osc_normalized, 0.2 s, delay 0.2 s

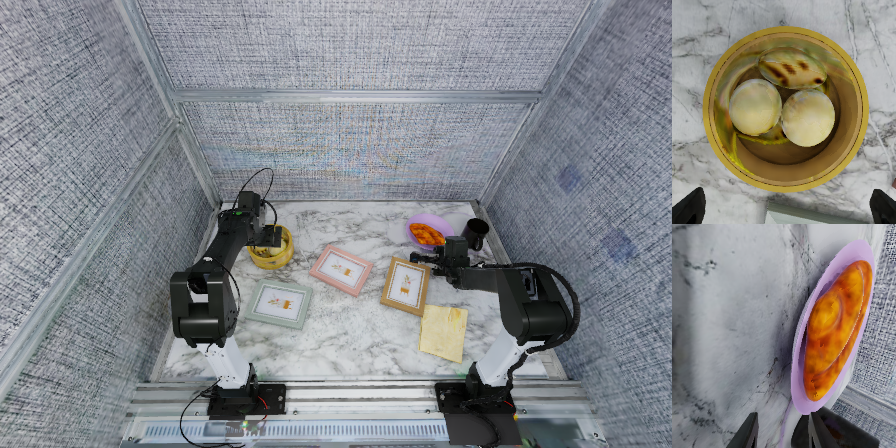R 440 -303 49, 76 -7 -65, 64 -6 76, 33. L 435 308 147, 45 0 -89, 0 -100 -1, 95. Camera -125 71 886, 65 -1 -76, -1 -100 0

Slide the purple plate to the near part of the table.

[0.000, 0.000, 0.000, 0.000, 0.000, 0.000, 0.32, 0.000, 0.000, 0.000, -0.002, 0.000, 0.004, -1.00]
